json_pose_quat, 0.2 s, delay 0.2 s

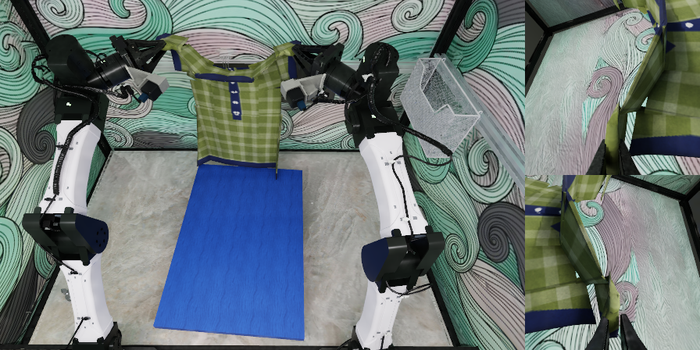R 499 -131 561, 64 75 17, -29 3 96, 11. L 533 170 553, 55 -82 18, 28 -2 -96, 11. Camera -117 -55 885, 64 0 -77, 0 -100 1
{"right": {"position": [0.499, -0.131, 0.561], "rotation": [0.352, 0.148, 0.627, 0.679], "gripper": 0.011}, "left": {"position": [0.533, 0.170, 0.553], "rotation": [0.304, -0.116, 0.629, -0.706], "gripper": 0.011}}

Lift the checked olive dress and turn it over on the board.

{"right": {"position": [0.512, -0.116, 0.549], "rotation": [0.341, 0.167, 0.636, 0.672], "gripper": 0.000}, "left": {"position": [0.531, 0.181, 0.546], "rotation": [0.276, -0.127, 0.637, -0.708], "gripper": 0.000}}
